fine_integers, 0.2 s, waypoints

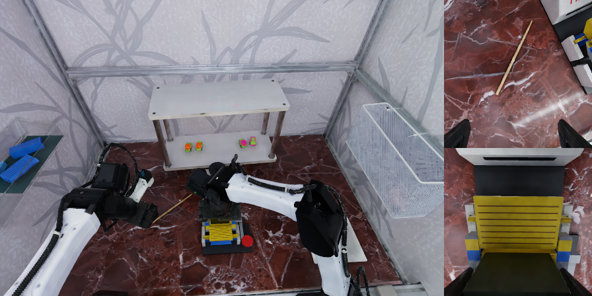R 264 10 101, 18 0 -98, 0 -100 0, 81. L 252 248 183, 41 -19 -89, -42 -91 1, 87. Camera -116 22 828, 70 -4 -72, -6 -100 0
26384,961,10061,-31275,57,-2823,8102,25247,24775,18344,28882,-6361,6849,8728

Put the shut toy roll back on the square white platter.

26396,952,10066,-31274,63,-2824,5366,25269,24770,18361,28888,-6365,6832,8789
